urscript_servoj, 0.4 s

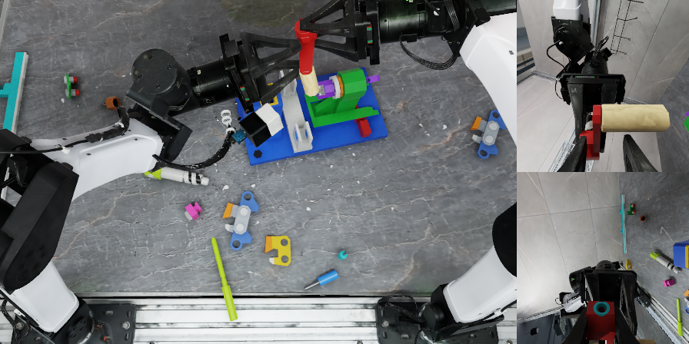R joints 11 103 95 -43 -69 46, 379 -73 302, 4 96 -28, -13 -27 -95, 22. L joints -32 107 55 67 44 67, 348 -50 284, 21 -95 21, -16 -25 -95, 35. Camera 3 6 815, 32 -1 -95, -1 -100 1
servoj([0.1947, 1.7989, 1.6540, -0.7567, -1.2033, 0.8083]) # right
rq_move(197) # right
servoj([-0.5653, 1.8612, 0.9598, 1.1670, 0.7700, 1.1752]) # left
rq_move(161) # left

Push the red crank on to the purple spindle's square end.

servoj([0.1924, 1.7988, 1.6539, -0.7570, -1.2002, 0.8070]) # right
rq_move(255) # right
servoj([-0.5836, 1.8770, 0.9986, 1.1710, 0.7433, 1.1902]) # left
rq_move(219) # left
